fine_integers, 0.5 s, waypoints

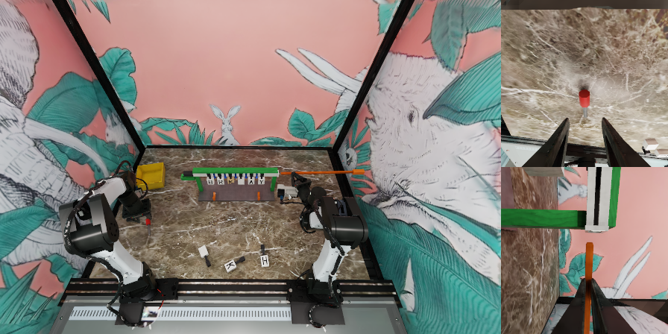R 439 -261 155, 94 33 -2, 2 0 100, 9. L 264 397 57, -10 -4 -99, 34 -94 0, 46. Camera -118 -55 897, 63 -1 -78, 0 -100 1
43869,-26082,15545,10446,14648,14405,864,26391,39718,5650,30707,5313,-1587,4592

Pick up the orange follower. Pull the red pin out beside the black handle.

43859,-26307,15623,10521,14571,14321,0,26682,39799,6381,30755,5338,-1282,4574
